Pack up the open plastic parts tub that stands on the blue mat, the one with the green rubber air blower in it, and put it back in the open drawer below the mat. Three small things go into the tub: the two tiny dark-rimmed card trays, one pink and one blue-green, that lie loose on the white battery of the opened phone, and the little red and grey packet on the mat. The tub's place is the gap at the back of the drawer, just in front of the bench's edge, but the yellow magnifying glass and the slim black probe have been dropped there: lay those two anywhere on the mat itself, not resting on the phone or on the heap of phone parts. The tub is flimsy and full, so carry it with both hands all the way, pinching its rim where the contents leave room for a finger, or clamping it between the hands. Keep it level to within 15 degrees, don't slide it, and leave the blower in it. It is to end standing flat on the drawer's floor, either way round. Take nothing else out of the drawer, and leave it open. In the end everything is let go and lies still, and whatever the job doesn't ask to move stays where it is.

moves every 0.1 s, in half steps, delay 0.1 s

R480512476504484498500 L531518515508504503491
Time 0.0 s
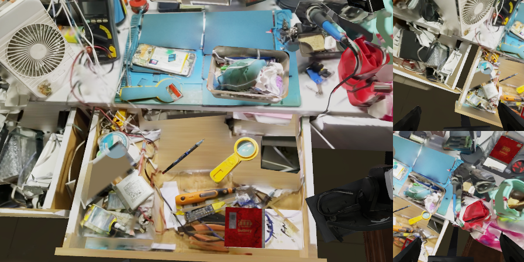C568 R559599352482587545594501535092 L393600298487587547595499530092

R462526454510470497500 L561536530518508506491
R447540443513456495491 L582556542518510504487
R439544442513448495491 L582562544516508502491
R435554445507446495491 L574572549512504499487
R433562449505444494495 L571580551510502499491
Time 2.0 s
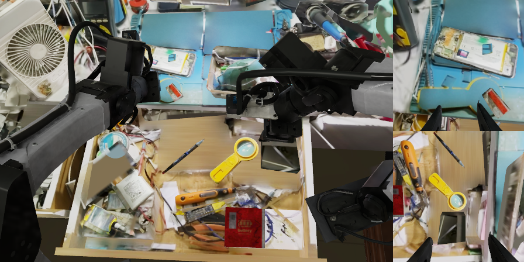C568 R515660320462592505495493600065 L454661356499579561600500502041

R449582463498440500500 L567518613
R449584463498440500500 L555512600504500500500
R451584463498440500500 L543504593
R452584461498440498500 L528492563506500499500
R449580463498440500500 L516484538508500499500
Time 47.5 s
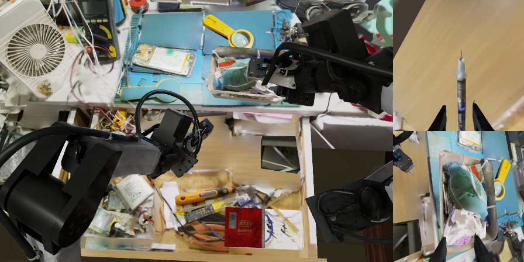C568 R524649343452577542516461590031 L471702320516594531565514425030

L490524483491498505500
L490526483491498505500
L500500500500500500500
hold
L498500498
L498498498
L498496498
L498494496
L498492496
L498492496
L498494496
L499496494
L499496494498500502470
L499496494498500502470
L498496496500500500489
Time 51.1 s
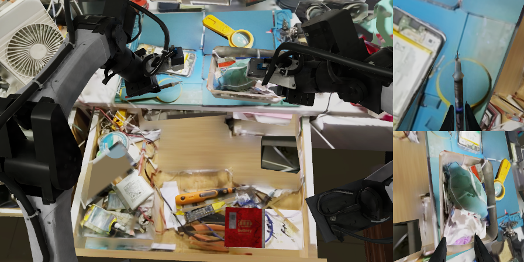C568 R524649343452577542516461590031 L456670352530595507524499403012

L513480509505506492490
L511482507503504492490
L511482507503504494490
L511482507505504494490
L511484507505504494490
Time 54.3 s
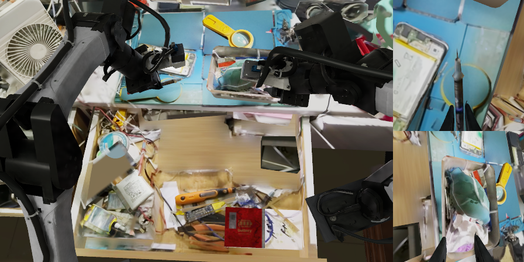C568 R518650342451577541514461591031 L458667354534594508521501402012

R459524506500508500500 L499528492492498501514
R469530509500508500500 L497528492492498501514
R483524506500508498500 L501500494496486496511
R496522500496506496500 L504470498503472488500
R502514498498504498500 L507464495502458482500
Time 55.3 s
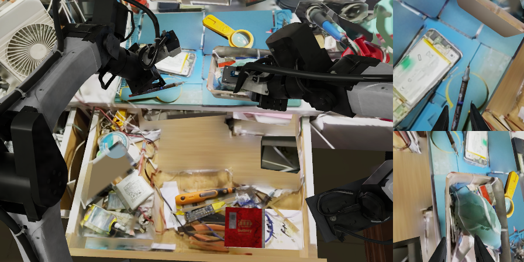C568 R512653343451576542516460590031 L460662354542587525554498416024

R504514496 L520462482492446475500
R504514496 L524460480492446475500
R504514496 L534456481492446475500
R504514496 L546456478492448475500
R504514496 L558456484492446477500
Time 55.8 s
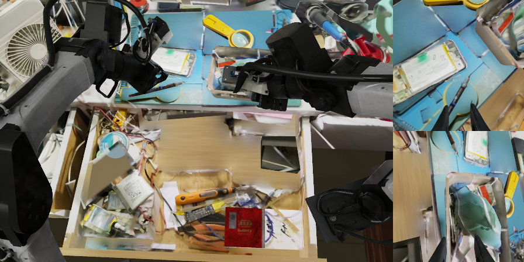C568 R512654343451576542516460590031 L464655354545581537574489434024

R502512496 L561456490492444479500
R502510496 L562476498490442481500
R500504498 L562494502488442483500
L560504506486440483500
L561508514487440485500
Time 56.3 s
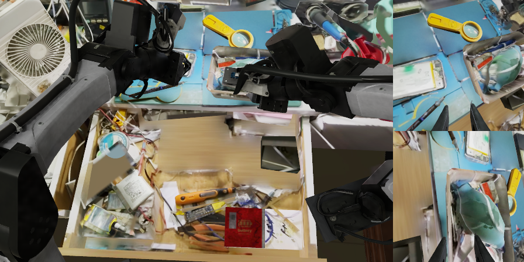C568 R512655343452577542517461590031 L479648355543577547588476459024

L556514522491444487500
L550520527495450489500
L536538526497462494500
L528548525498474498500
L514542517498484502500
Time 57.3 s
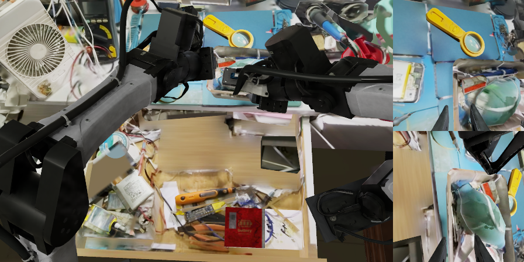C568 R512655343452577542517461591031 L490655359536576554593467484024

L506504503502496502500
L506506503502496504500
L506504503502496504500
L506506503502496504500
L506508501502496504500
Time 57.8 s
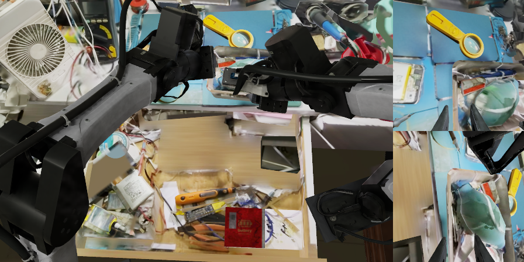C568 R512655343452577542517461591031 L490654360537575554593467483024

L504510498502496504500
L504510498502496504500
L504510498502496504500
L504512498500496504500
L504512498500496504500
L504510498
L502510500
L504510500
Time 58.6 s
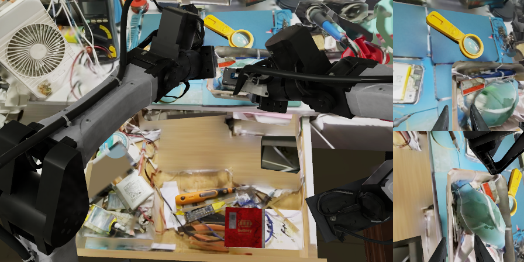C568 R512655343452577542517461591031 L490654360536575555593467484024

L504510500
L504510500
L504510500
L504510500
L502508500
L500504500
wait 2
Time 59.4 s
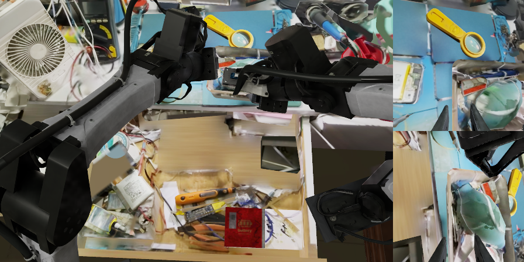C568 R512655343452577542517461591031 L490655359535576555594468485024

hold
R500506498498500498500 L500504500
R500512498 L500510498498500502500
R500514498496500496500 L498514498
R500514498 L498520496
R500514498496500496500 L498522496496500502500
R500512500 L499522494
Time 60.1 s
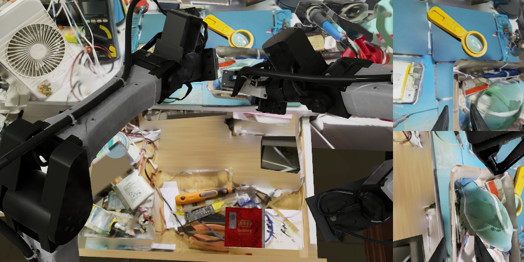C568 R512658342454579540516463591031 L490656359534576555594469485024

R502514500496500498500 L497528492494500503500
R500514500496500498500 L497528492494500503500
R500512500 L497526492494500503500
R500512500496500498500 L497528490494500503500
R500512500 L495528489494500503500
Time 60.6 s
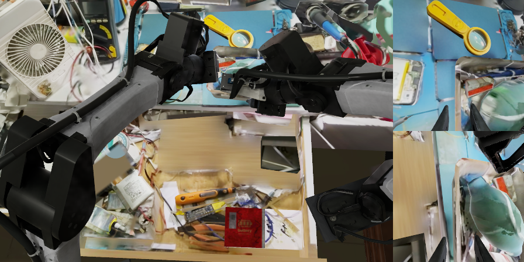C568 R512661342456581538515465592031 L490659359533578553594469486024

R500512500496500498500 L495526489494500503500
R500506500 L497530490492500503500
L497532488491500505500
L497530490494500503500
L501524490496502504500
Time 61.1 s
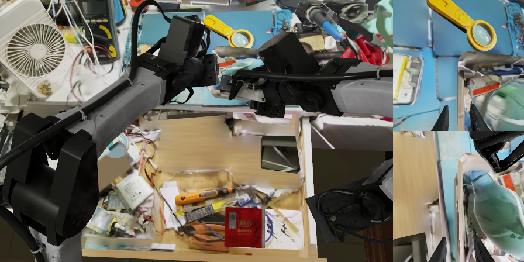C568 R513662342457582537514466593031 L490663358532580551595471487024

L503524492
L503526492
L501528492494500501500
L499528492494500503500
L499526492
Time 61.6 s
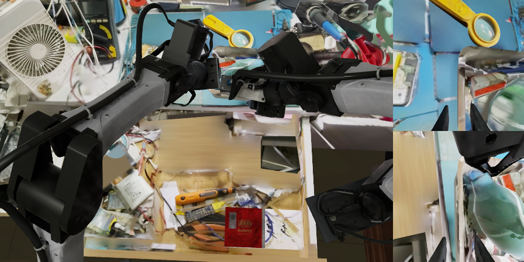C568 R513662342457582537514466593031 L491666358532581550595471487024

L499524492
R500500500 L500500500500500500500
hold
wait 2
R500500500500500500469 L500500500500500500475
R500500500500500500469 L500500500500500500475
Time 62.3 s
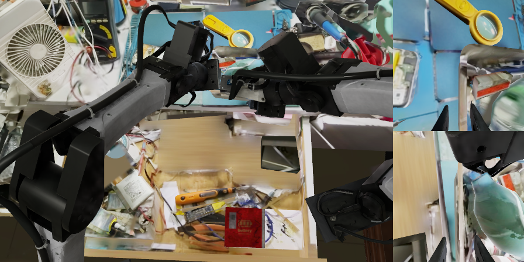C568 R513662342457582537514466593010 L492665358532581549595470486010

R500500500500500500491 L494506499500498502491
R500500498498500500493 L494506499498498502490
R500500498500500500493 L494506499498498502490
R498500498500500500493 L494506499
R499462494502500502493 L494458497502498498490
R497422492505500507493 L495410493506498497490
R493394489507500509493 L491384487508498497490
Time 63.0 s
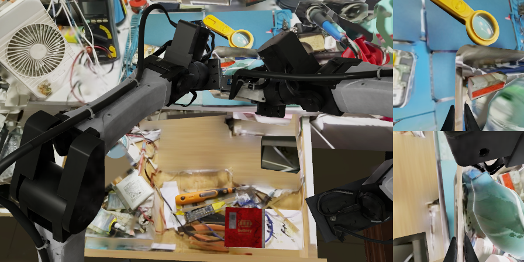C568 R514661339458584534514469594008 L493665355533582546594470485010

R486376497515500512493 L484362494514494497490
R473390485517498512493 L468374481516490498490
R467410467515496510493 L460400460514488497490
R473440471511496507493 L464432462510488497490
R472462461507494507493 L461458452508486497490
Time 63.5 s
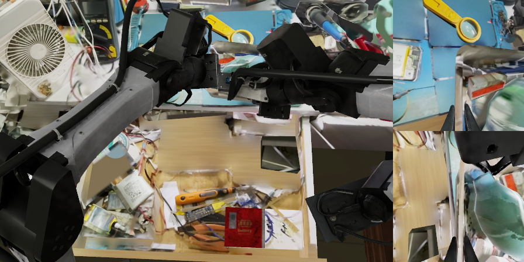C568 R511647333456582536512466593008 L489650349532581549595472486010

R469474451505494507493 L458474442507486495490
R464478436505492507493 L449478427506484497490
R476478457505496509493 L463478450506488497490
R478484456503498506493 L465484448504488496490
R477492448504496504493 L464490440504488496490
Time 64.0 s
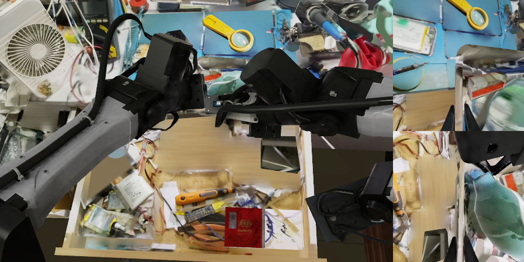C568 R505647323454582534507465594008 L483649338530580552595471490010

R468496433502494504493 L455492423504486496490
R480492456504498504493 L467486449506488497490
R480500456502498502493 L467490451506488497490
R477512449502496500493 L463498442506488497490
R473518443500494500493 L458502434504486496490
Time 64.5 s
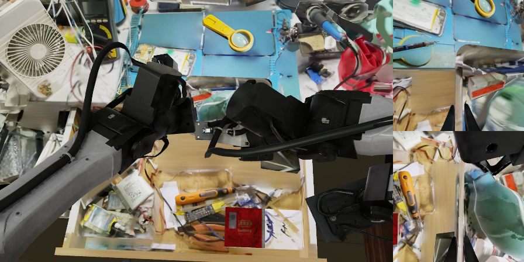C568 R499648311453583531502466594008 L477651325527580553595471495010

R477534451 L463522444504486498490
R480550460502498500493 L470538457506488499490
R489542473 L479532472504492498490
R493544485 L484542482502492500490
R496546498 L486550495502492500490
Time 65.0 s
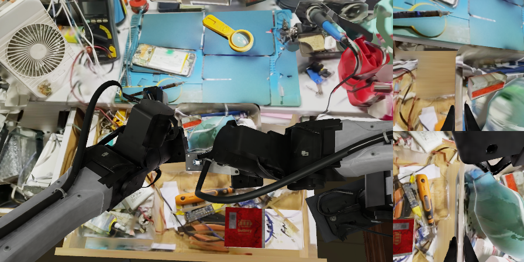C568 R495657302452583529499467594008 L472659316525581553596471499010

R498560498 L486572495500494502490
R500542498 L490556495498494500490
R500548500 L488560495498494500490
R496558502 L486570497498492502490
R498558502 L486572497498492502490
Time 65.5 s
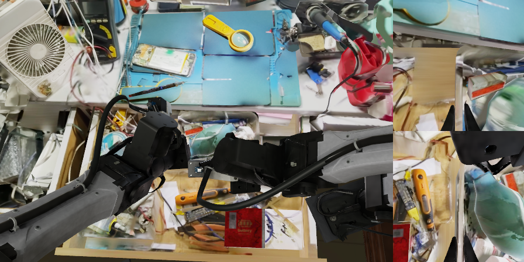C568 R495670303453583530500466594008 L473672316525580554596471498010

R498554502 L486568497498492500490
R495550506 L486562499498492500490
R495548506 L484558498498492502490
R495528506 L484540498498492502490
R493520507 L484532498500492500490
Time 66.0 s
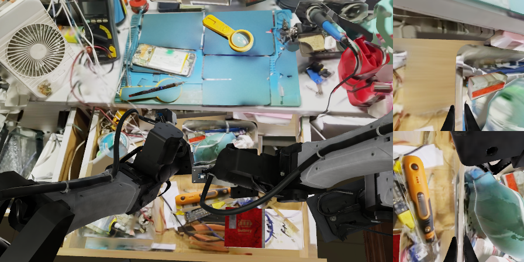C568 R496682303453583529500467594007 L473684316525581553596472498010

R493518507 L484528500500492500490
R493518507 L484530500500492500490
R493512507 L486524501500492500490
R493510507504496504494 L484520500500492500490
R491508507504496504494 L484518500500492500490
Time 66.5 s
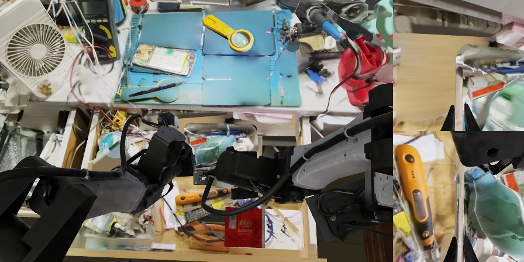C568 R496687303454584529500467594007 L473689316525581553596471498010

R491508505504496504494 L484520500500492500490
R491508505504496502494 L484520500500492500490
R491502505 L484514498500492500490
R489496505504496504494 L482508498500492500490
R489492505504496504494 L482502498500492500490
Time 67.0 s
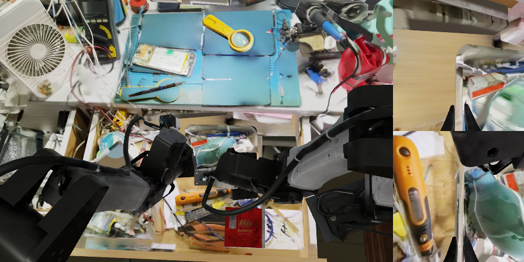C568 R496690303454584529500467594007 L473692317525581553596471498010

R489492505504496504494 L482502498500492500490
R489490505504496504494 L482502498500492500490
R490490503504496504494 L482502498500492500490
R490490503504496504494 L482502498500492500490
R489490505504496504494 L482502498500492500490
R489490505504496504494 L484502498500494500490
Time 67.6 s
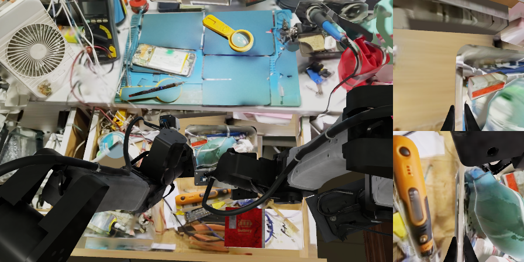C568 R496690303454584529500467594007 L473692317526581553596471498010

R489490505 L484502498500494502490
R489490505 L484502500500494502490
R489490505 L484500500500494502490
R489490505 L486500501
R489490505 L486500501
R489490505504498504494 L486500501
R490490503 L486500501
R490490503 L486500501
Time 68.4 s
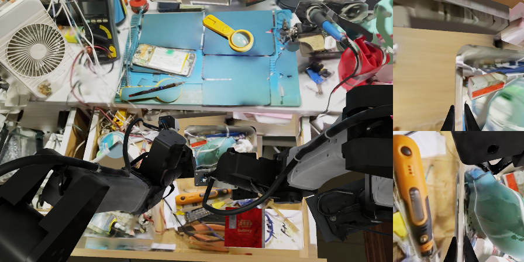C568 R496690303453584528499467594007 L473692316526581553595470499010

R491490505 L486500501
R491490505 L486500501
R491490505 L486500501
R491490505 L488500503
R491490507 L490500503
R491490507 L490500503
R493490505 L490500503
R491496505 L490506503
R491502505 L490512503
R493508507 L492518503
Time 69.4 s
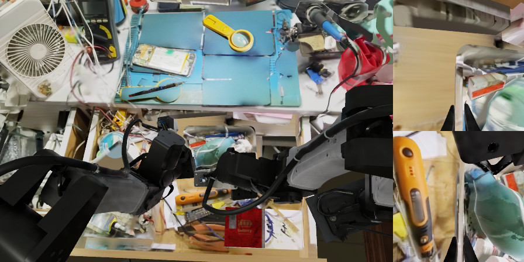C568 R495690303452583528498467594007 L472692316525581554596470500010

R497512506 L496524504
R500512504 L498526504
R502514504 L500526502
R502514504 L500526502
R502514504 L500526500
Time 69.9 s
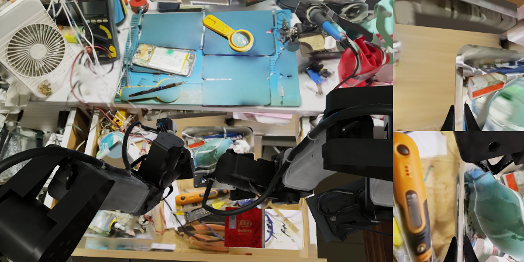C568 R495693304452583529498466594008 L472695316525580554596471500010

R502516504 L500526500
R500500500500500500494 L500500500500500500490
R500500500 L500500500
hold
hold
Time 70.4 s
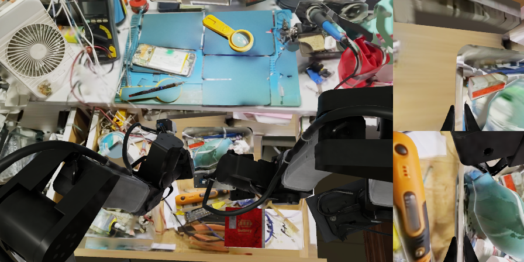C568 R495693304451582529498466594008 L471696317525580555595470500010

R500500500500500500518 L500500500500500500515
R500500500500500500518 L500500500500500500515
R500500500500500500514 L502500500500502500512
L517498494500508498500
L517498494500510500500
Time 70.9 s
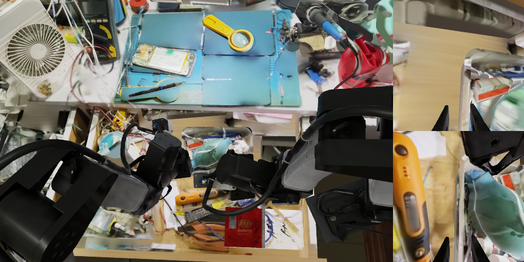C568 R494693304451582529499466594024 L469696318522580556595470505024

L517498494500510500500
R494456495500500504500 L516454500504510496500
R489414493501500508500 L516408506509510495500
R489382485503500514505 L508378505509510493505
R494376477503502514505 L504372504511512493505
R523382468499502510513 L487378491507516495513
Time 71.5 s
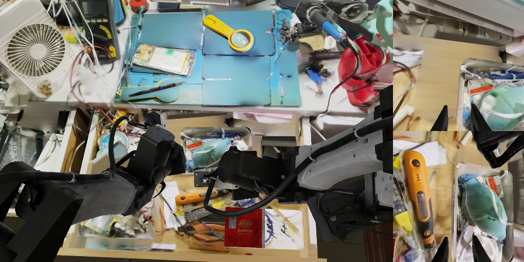C568 R497679301450582529497465594028 L465682317520579557595471508028

R538380464499504510511 L476380482507518495511
R544374460499506512516 L472374479507520493516
R544374460499506512511 L474374475507524493511
R520410478501508512506 L501412486507526493506
R499448494501510512500 L530438505511526491500
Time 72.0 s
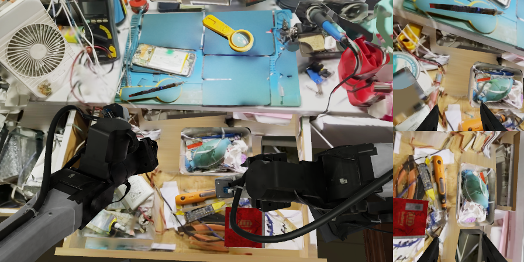C568 R507657292448581527496466594049 L451662312516580558595472512049

R496484502500510504500 L543464510507526493500
R502494502500506500500 L542474506505524492500
R500494502 L541472508505522492500
R500494500 L539472510505520492500
R500494500 L539472510507520493500
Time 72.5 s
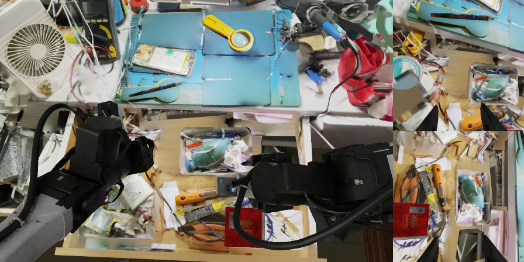C568 R507656292447580529499465594049 L451661312518580558596472509049

R500494500 L539472510507520493500
R500494500 L539472508505520492500
R500494500 L539472508505520492500
R498494502 L539472510505520492500
R498494502 L539472510507520493500
L539472510507520493500
L539472510505520492500
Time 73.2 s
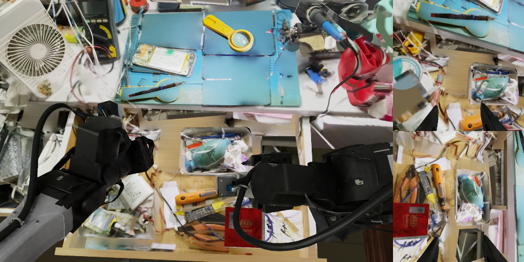C568 R507655292448580529499465594049 L451661312518580558596472509049

L539472508505520492500
L539472510507520493500
L539472510507520493500
L539472508505520492500
L539474508505520492500
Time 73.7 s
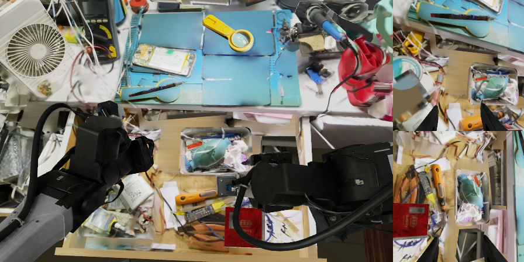C568 R507655293448580529500465594049 L451661312518580558596472509049

L539472510507520493500
L539472510507520493500
L539472510505520492500
L539474508505520492500
L539472510507520493500
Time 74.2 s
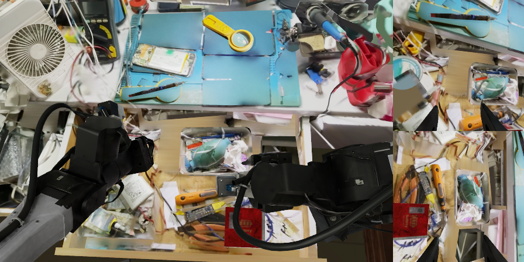C568 R507655293448580529500465594049 L451661312518580558596472509049

L539472510507520493500
L539474508505520492500
L539474508505520492500
L539474508507520493500
L539472510507520493500
L539474508505520492500
L539474508505520492500
L539472510507520493500
L539472510507520493500
L539474508505520492500
L539474508505520492500
done
